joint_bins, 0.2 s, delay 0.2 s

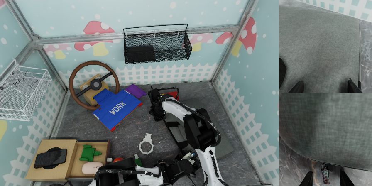R joints 25 131 102 -48 1 97, 446 -99 17, 20 8 -98, -93 -30 -22, 34. L joints -79 132 75 30 -19 -10, 178 -262 42, 50 -76 -42, -83 -55 1, 59. Camera -50 1 861, 64 0 -77, -4 -100 -3

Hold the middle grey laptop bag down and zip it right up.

127 127 127 129 128 127 0 128 128 128 128 128 128 165
